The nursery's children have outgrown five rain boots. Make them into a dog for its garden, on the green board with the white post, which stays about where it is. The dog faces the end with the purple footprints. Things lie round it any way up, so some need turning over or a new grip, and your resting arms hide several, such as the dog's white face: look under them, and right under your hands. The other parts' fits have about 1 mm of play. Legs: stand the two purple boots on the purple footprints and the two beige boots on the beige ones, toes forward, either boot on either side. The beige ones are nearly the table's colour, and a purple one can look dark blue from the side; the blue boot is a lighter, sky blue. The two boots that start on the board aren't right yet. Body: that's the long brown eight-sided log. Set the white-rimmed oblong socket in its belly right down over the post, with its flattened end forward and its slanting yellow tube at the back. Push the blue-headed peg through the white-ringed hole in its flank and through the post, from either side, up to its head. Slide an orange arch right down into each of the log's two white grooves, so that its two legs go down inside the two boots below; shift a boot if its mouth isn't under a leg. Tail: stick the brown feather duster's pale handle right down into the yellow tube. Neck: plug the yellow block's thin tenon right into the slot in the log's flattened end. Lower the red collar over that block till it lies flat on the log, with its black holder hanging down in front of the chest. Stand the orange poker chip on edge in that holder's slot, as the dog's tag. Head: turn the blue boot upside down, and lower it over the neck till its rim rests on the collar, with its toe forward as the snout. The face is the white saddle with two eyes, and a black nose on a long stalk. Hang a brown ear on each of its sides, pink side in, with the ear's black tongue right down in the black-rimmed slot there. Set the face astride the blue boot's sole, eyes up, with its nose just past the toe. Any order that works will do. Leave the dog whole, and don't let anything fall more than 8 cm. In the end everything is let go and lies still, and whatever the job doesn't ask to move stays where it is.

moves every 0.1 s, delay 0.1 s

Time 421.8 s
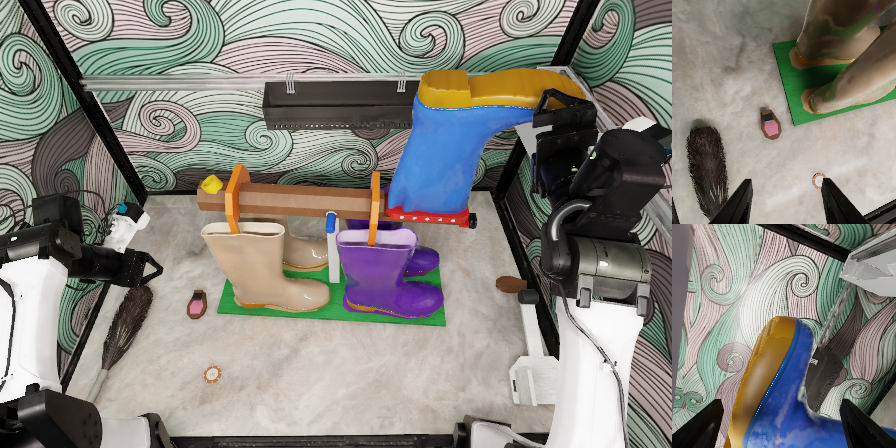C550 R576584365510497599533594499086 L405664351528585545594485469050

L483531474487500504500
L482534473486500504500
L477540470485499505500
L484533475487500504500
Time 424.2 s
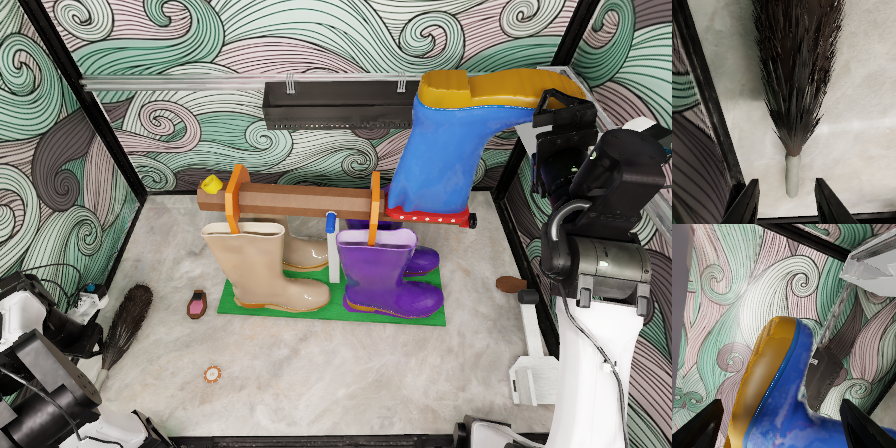C550 R576584365510497599533594499086 L365705326498600509599503488041

L505515482492501496500
L508513482492501496500
L510511484493501496500
L511509486493501495500
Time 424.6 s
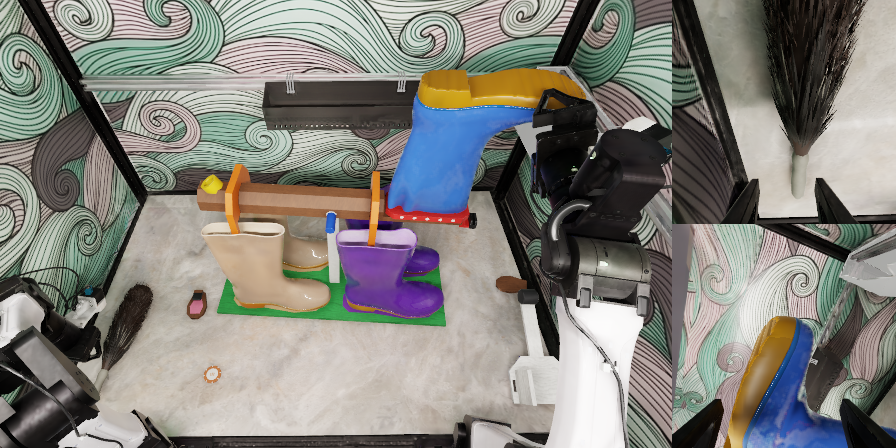C550 R576584365510497599533594499086 L364707325497600508599504488041

L512508486493501495500
L512508486493501495500
L512508486493501495500
L511507488494501495500
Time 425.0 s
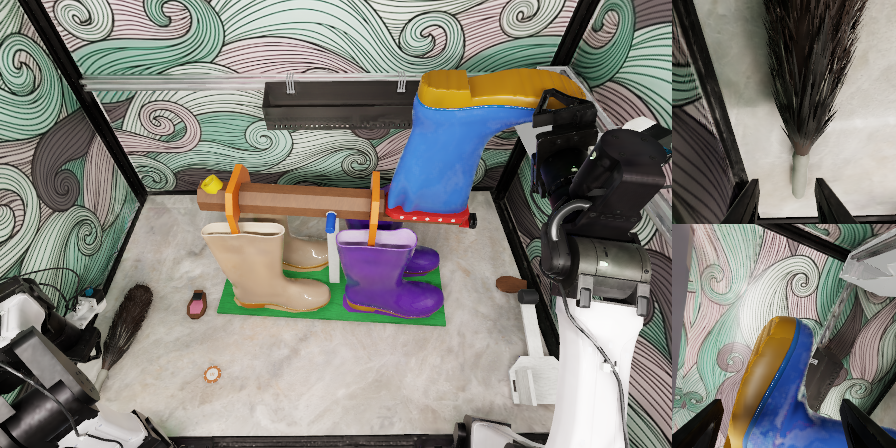C550 R576584365510497599533594499086 L364707324496600507599504488041

L510506490495501496500
L507503493497501497500
L504501496
L502500499
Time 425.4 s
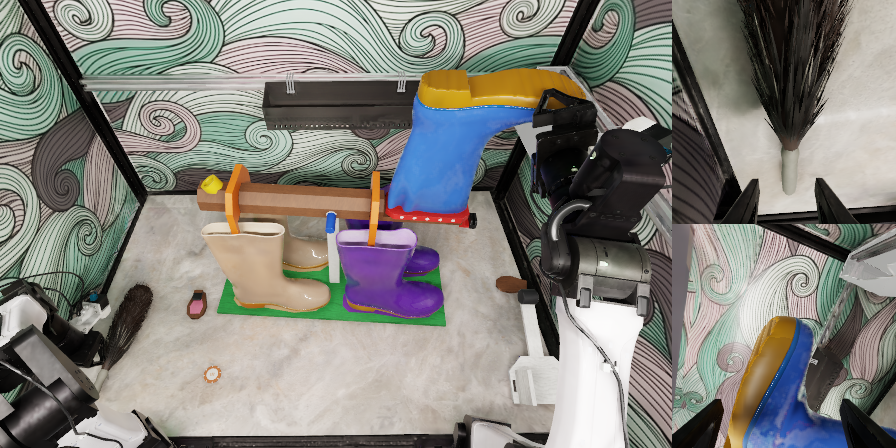C550 R576584365510497599533594499086 L366709322500600503599500487041

hold
hold
hold
L500513499
L500526498503499500500
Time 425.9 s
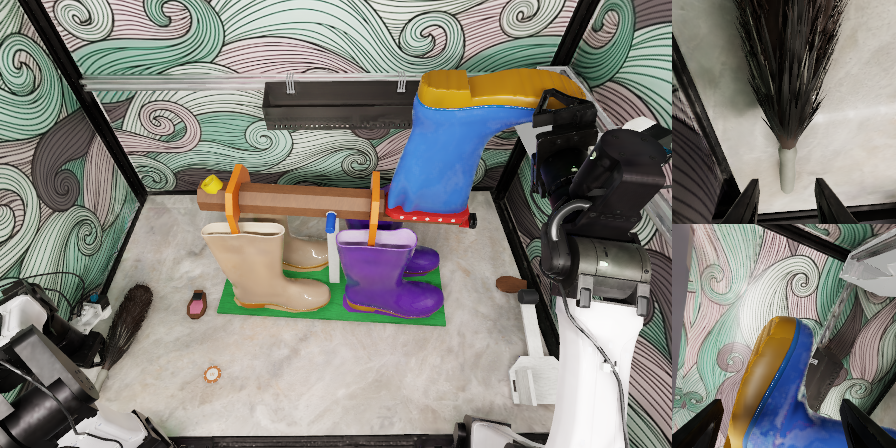C550 R576584365510497599533594499086 L367709321501600502599499487041

L499531499503499500500
L495527504505499501500
L491520511506500503500
L491517512506500503500
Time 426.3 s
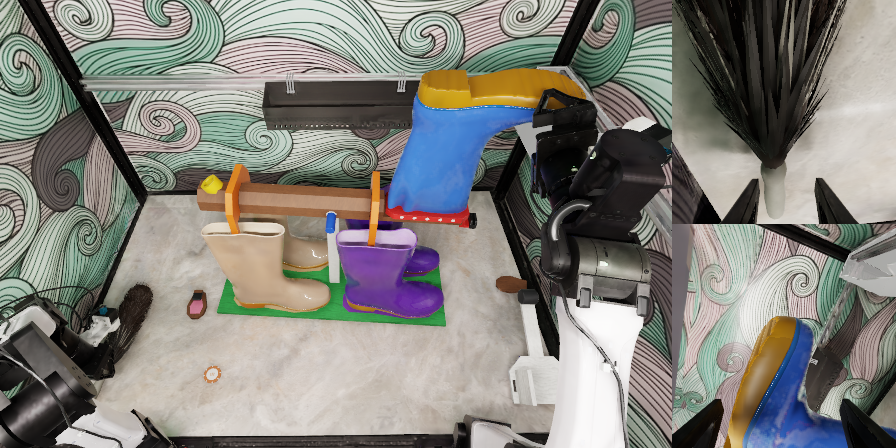C550 R576584365510497599533594499086 L369718318503600500599497487041

L493512511505500503495
L494508510505500502495
L495504509505500502495
L496504508504500501500
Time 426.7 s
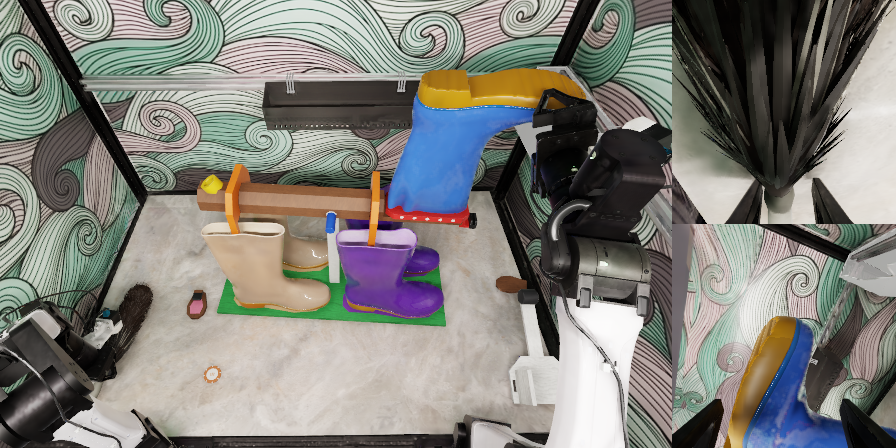C550 R576584365510497599533594499086 L368722319502600502599499487036

L497503506503500501492
L497502506503500500493
L498501506503500500500
L498501506503500500500
